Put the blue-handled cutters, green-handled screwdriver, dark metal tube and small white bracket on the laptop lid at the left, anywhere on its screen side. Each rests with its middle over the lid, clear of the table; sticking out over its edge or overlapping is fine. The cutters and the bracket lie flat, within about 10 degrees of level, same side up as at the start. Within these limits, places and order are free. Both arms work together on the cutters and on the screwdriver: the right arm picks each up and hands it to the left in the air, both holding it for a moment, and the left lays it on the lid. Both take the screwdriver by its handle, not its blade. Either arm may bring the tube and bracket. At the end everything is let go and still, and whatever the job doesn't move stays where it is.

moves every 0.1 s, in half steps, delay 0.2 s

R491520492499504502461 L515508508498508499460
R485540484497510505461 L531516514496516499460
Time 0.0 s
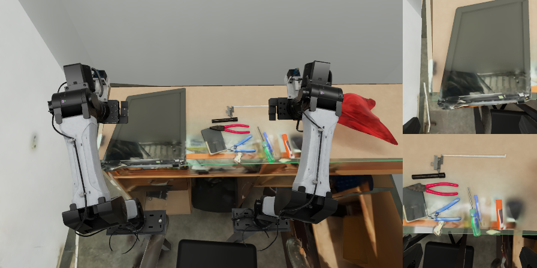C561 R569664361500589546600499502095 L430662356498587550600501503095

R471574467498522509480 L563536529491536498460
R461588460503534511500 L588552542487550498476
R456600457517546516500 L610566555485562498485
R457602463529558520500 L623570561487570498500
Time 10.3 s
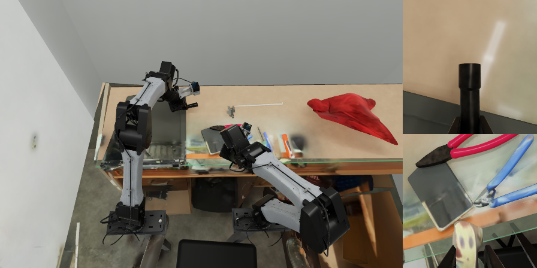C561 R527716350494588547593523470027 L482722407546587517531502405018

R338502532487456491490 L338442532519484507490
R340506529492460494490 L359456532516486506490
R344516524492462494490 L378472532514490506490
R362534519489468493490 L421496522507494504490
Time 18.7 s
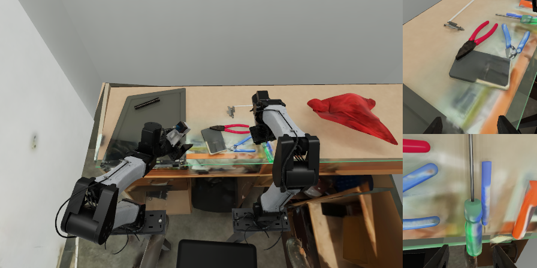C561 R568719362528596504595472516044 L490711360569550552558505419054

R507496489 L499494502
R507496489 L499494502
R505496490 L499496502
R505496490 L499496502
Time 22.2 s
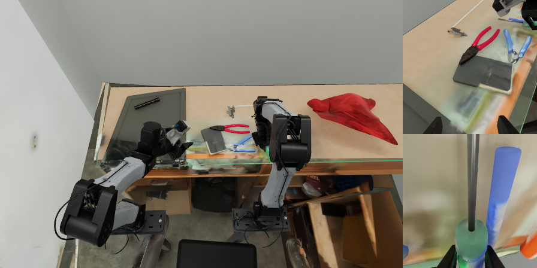C561 R574732359531593480594473520028 L490709360569548554559506419054

R493522490493500506473
R493522492495502506490
R493522492495502506490
R493522490495502506490
R493522490495500506490
R488504493502498506490
R484488494508496506490
R482460495519498507490
R482434497531498505490
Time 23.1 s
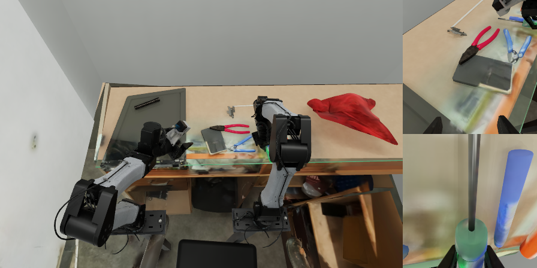C561 R574732360531593480594473520027 L490709360569548554559506419054

R473420500539518511475
R463424503543540516475
R419450508533556528475
R379468513524564537490
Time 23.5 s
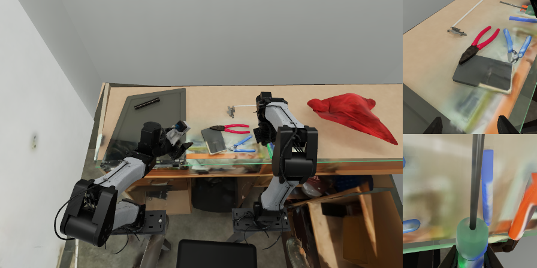C561 R572721361529595495595471513026 L490709360569548554559506419054

R348484523513574542490
R343492526505584544490
R350506522492594542490
R354512515483598541490
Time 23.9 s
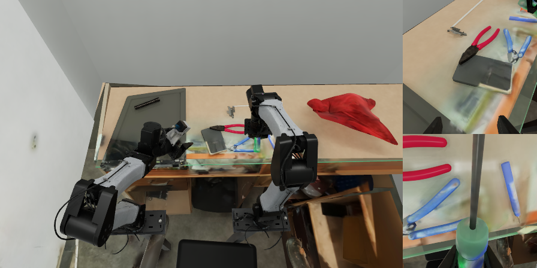C561 R556714365516599504597485484026 L490709360569548554559506419054

R351510511475600537490
R347504513473600535490
R349504512471590530490
R356504508470582526490
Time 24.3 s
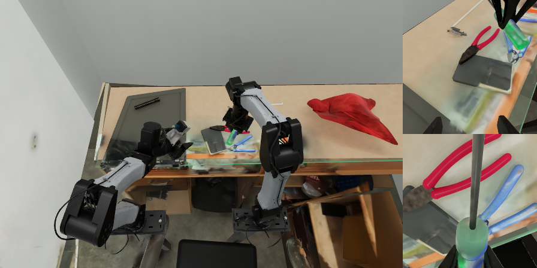C561 R533715371499600497584499445026 L490709360569548554559506419054

R387504499473562521490
R417504494477546515490
R456504486482530510490
R477506486485518507490
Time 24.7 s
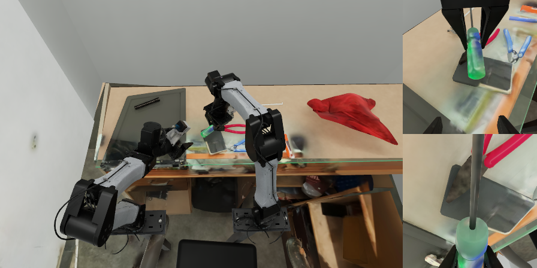C561 R511715376485598491559502419026 L490709360569548554559506419054

R487508485489510503490
R490508488490506503490
R491508490490504503490
R491508490490504503490
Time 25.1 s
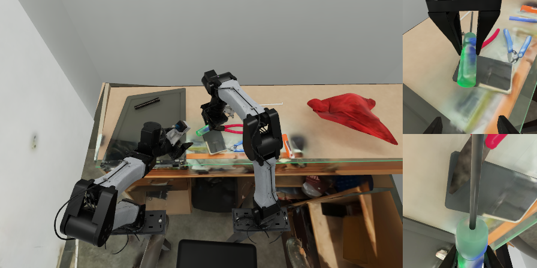C561 R510714376483598490553500415026 L490709360569548554559506419054

R491508490492502502490
R490510488492502502490
R490510488493502504490
R490510488493502504490
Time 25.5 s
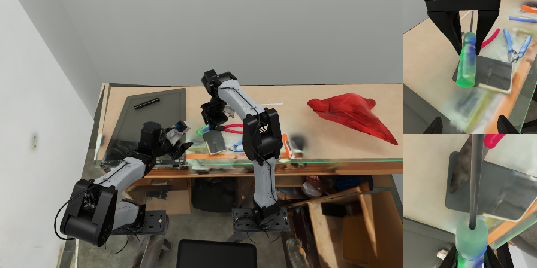C561 R510714376483598489552500415026 L490709360569548554559506419054

R491510490493502504490
R491510490493502504490
R491510490492500502490
R491510490492500502490
R491510490493500504490
R491510490493500504490
R491510490493500504490
R491510490493500504490
R491508490493500504490
R493510490494500502490
R495508491
R498506492
R498506492
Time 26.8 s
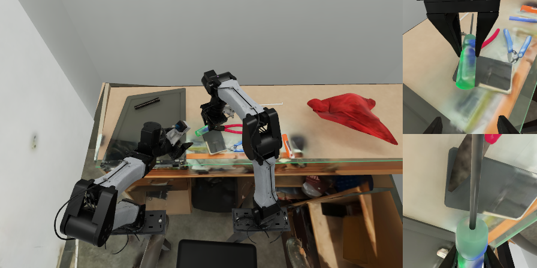C561 R509715376482598488552499415026 L490709360569548554559506419054

R498506492
R498506492
R498506492 L515506516494502502500
R498506492 L530512531490506501500
R498506494 L546518549486508502500
R500506494 L551516560486508502500
R501506496 L549514552490508501500
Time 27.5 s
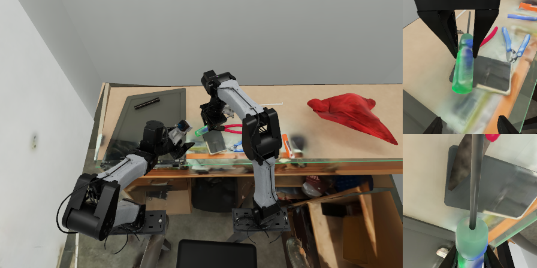C561 R508715375482598488552499415026 L492711362570551551557504418054

R501504496 L542514542492506500500
R503504495 L534518529492506502500
R503504495 L533520526494506502500
R503504495 L523512520
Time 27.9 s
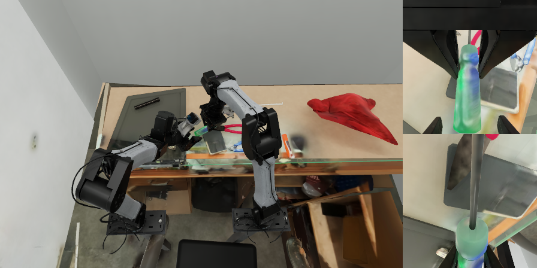C561 R508715375481597487552499415026 L500715369571555544553499415054

R503504497 L513506515
R501504498 L506500513500500500460
L506498513500500500460
L506498513500500500464
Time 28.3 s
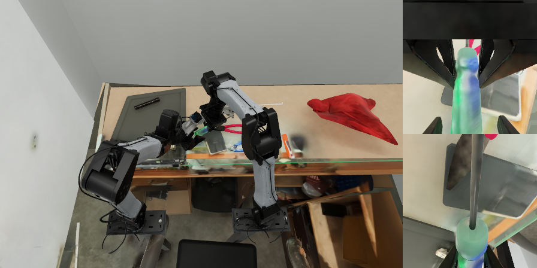C561 R508715375482597487552499415026 L502717370571556542552498414045

L505496511499500498476
L505496511499500498476
L505498511499500498476
L505498511
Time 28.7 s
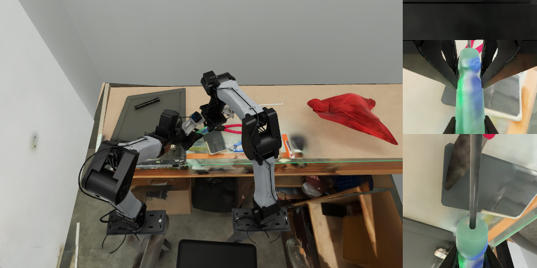C561 R508715375482597486552498415025 L502717370571556542552498415025

L505496511
L505496511
L506496513
L506496513
L506496513
L506496513
L506496513
R500500500500502500530 L506496513
R500500500500502500530 L506496513
R501500502500500500526 L506496513
L506496513
R501496502 L505494511
R501494504 L505492509
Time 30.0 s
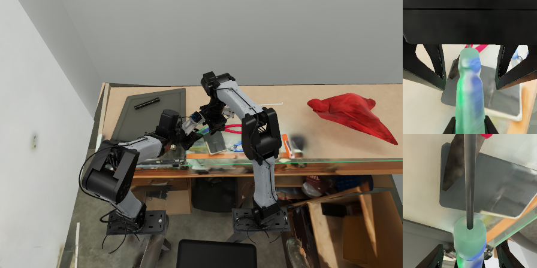C561 R508716374482597486551497414054 L502717370571557542552497415025

R501494504 L504494505
R501494504 L503496503
R514480511507504502500 L502496501
R527466519510508505500 L502496501
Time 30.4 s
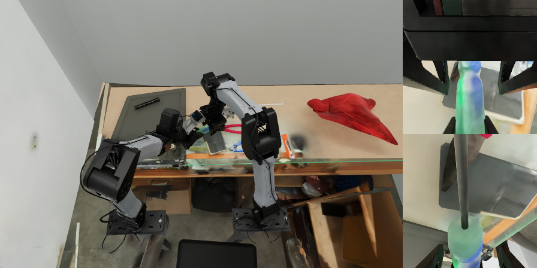C561 R508716374482597485551497414054 L502717371571557542552497415025

R563454516514516506537 L482504495500496500490
R596440515521522506537 L463512488496492501490
R629446491527524506519 L419512501499486504490
R637454476533522507500 L380506519502480508490
R639474462539520503500 L354488544508488512490
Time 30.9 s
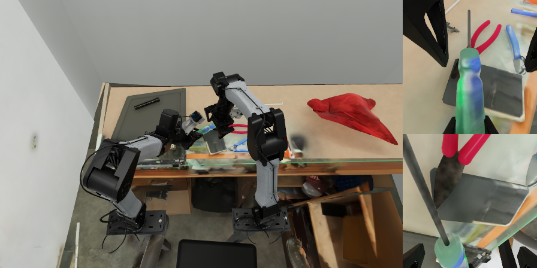C561 R521714374479597489541499409091 L499719371570558543555496416025

R637484469544520501500 L350482551511500516490
R622502482541516498500 L353480553513516517490
R607514493538514495500 L359484553515526514490
R564522512525504494500 L365500543512530511490
